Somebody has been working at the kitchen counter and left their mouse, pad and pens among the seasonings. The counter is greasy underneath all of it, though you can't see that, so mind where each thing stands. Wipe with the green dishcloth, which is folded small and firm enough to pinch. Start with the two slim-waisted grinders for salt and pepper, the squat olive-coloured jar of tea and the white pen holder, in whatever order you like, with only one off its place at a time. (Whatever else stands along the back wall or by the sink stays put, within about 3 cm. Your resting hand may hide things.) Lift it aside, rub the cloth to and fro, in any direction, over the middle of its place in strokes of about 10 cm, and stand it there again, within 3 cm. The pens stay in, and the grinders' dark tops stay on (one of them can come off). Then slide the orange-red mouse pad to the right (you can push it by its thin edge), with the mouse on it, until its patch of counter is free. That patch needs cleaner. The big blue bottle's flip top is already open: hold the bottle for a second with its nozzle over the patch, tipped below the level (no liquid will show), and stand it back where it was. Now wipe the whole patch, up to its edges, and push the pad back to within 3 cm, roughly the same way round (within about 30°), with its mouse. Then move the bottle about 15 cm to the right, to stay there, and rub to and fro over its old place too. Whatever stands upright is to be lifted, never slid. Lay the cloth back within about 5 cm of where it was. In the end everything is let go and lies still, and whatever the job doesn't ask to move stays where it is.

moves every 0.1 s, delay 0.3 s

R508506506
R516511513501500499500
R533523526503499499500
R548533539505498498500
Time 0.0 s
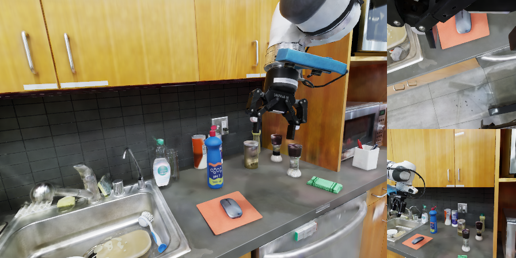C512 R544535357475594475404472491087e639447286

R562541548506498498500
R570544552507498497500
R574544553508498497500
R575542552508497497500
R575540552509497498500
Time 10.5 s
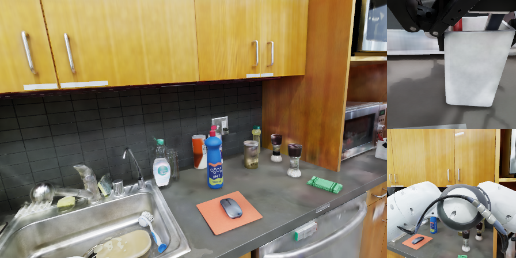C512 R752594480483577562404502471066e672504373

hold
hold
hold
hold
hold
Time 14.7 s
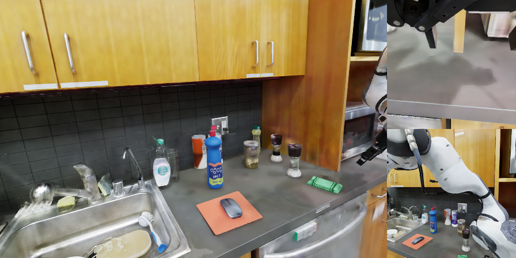C512 R675595437473586543413498451087e640456350

R422494465498493495500
R438493472498495496500
R451492479499497497500
R473491489
R488490496
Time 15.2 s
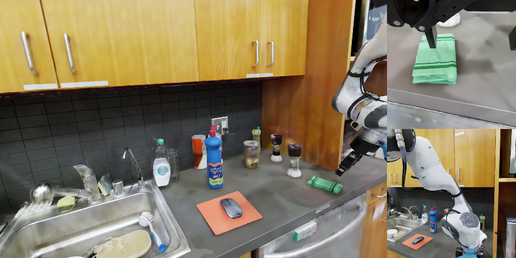C512 R645597425474590535418498443087e631450340

R498490501503502500500
R501490504503502501500
R500490505503501501500
R500490505503501501500
R500491504
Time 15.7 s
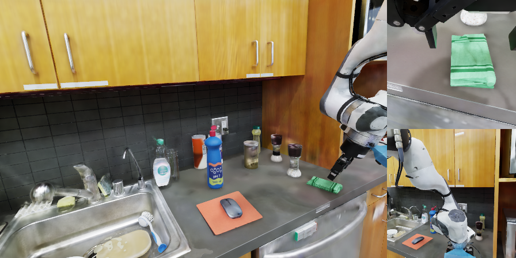C512 R632598419475592531420499440087e628449336

R500494503
R501497501
hold
hold
R501502499
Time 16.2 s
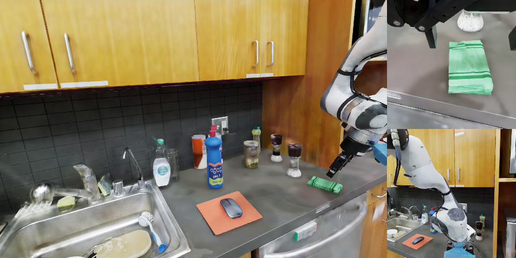C512 R632595420475591534419500441087e628448335

hold
hold
hold
hold
R498508503
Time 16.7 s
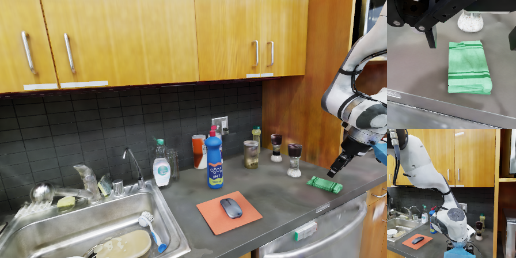C512 R633595420475591534419500441087e628448334

R497515506
R494529511
R492541518
R492543520
R494542520
R497531517
